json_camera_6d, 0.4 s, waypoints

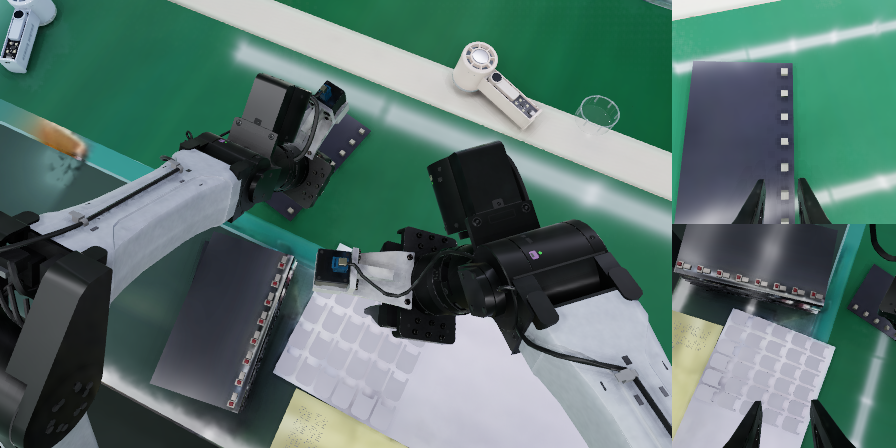R 43 75 552, -50 21 84, 9 -95 29, 36. L -29 -83 733, 34 -12 93, 79 57 -22, 26. Camera 699, 0 -37 -93
{"right": {"position": [0.043, 0.075, 0.552], "rotation": [-0.863, -0.222, -0.454, 0.093, -0.953, 0.289], "gripper": 0.036}, "left": {"position": [-0.029, -0.083, 0.733], "rotation": [0.508, -0.811, -0.289, 0.789, 0.573, -0.221], "gripper": 0.026}}

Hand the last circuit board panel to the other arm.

{"right": {"position": [0.044, 0.068, 0.547], "rotation": [-0.812, -0.311, -0.494, 0.177, -0.938, 0.299], "gripper": 0.037}, "left": {"position": [-0.027, -0.081, 0.735], "rotation": [0.507, -0.812, -0.290, 0.787, 0.573, -0.229], "gripper": 0.026}}
